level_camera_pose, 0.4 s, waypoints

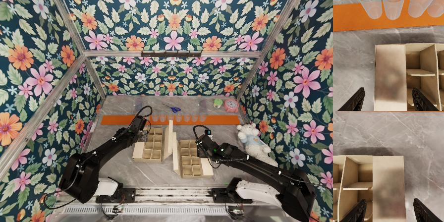R 226 781 342, 3 85 52, 100 -3 -1, 68. L -165 779 435, -1 86 51, 100 4 -5, 69. Camera 883, 0 78 63, 100 0 0
R557695336503585552600497499068 L459695359499586551600504495069

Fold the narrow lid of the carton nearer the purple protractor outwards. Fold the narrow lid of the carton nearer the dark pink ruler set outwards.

R556700336498585553600503500069 L460700360501585552600503493069
